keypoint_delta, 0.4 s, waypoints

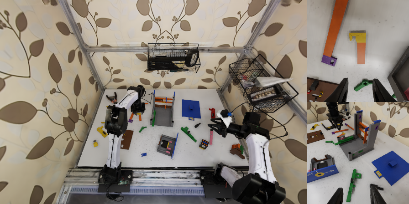R 333 648 369, -70 43 57, 64 1 77, 37. L -116 809 543, 0 100 -1, 99 0 14, 38. Camera 889, -1 78 63, 100 1 0

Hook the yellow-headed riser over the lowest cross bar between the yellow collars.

R499499500498501496503500503 L501516505505499506496500502
